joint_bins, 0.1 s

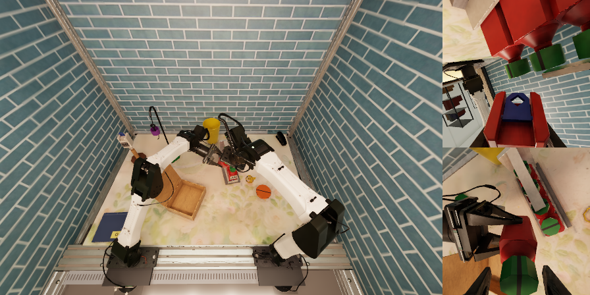R joints 32 90 89 -57 2 52, 340 -100 238, 47 26 -84, -24 -88 -41, 57. L joints -28 139 126 -60 69 -88, 379 -74 171, -34 -88 -34, 82 -45 34, 47. Camera -58 -60 801, 64 -1 -77, -1 -100 1

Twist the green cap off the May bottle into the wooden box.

128 128 128 128 128 128 150 128 128 128 128 128 128 95
